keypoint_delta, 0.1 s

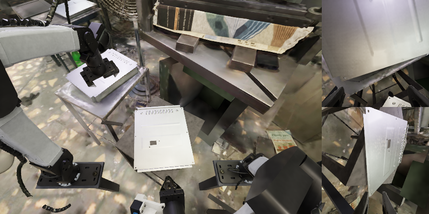R 28 520 53, -9 62 78, -7 -79 61, 22. L -245 448 445, -12 95 29, 82 -7 57, 92. Camera 561, 1 83 56, 100 -1 0

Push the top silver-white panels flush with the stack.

R500500500500504497500497503 L517521503471513492499497446
